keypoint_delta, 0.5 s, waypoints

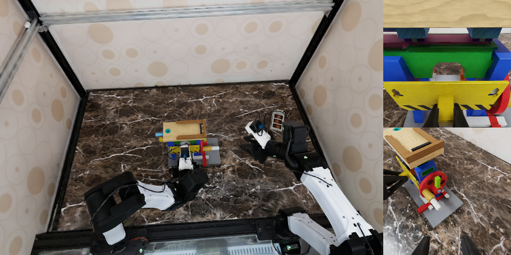R 197 727 401, -68 53 51, 60 1 80, 34. L -27 822 399, -6 26 96, 100 0 7, 16. Camera 927, 0 84 54, 100 0 0

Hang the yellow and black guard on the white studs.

R500500500497500496503500503 L502498500486500499517500501
